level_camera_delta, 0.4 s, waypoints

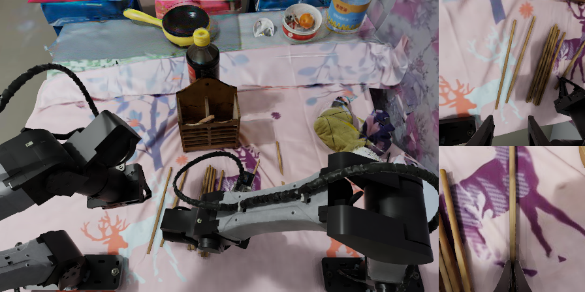R 28 718 206, 19 90 40, 92 -2 -40, 5. L -165 592 219, 27 95 15, 96 -28 7, 38. Camera 733, -1 87 49, 100 1 0

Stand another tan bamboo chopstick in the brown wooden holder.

R499506498498500501495 L473539475535523526501
